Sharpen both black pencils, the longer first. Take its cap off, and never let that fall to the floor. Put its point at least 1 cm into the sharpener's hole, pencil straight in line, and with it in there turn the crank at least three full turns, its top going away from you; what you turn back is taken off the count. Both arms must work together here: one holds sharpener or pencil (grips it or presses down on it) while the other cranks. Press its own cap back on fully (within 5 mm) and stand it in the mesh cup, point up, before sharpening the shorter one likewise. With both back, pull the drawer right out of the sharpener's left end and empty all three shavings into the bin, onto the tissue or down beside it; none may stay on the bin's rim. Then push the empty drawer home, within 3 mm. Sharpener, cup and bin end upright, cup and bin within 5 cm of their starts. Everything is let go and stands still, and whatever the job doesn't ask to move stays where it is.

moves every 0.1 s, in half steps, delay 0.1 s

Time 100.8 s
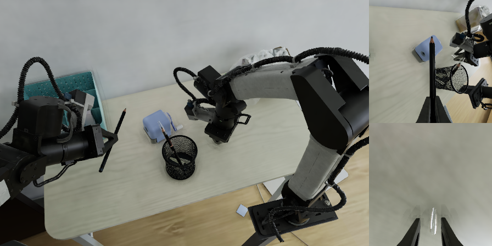C558 R529687352498600500549500587028 L463649330555565553581443485006

R509514498495498497500
R502508498
R500506498
R502506498
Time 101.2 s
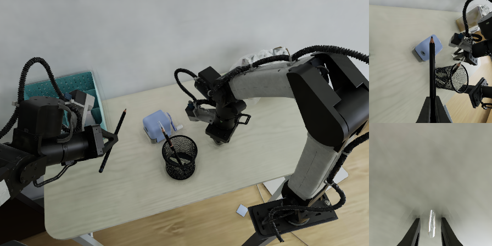C558 R530688352500600499549501587027 L463649329555565553581443485006

R502506498
R503506497
R503506497
R503506497
R503506497
R503506497
R503506497
R502502498498500500495
R500498500500500500495
R500498500500500500481
R498498500500500500484
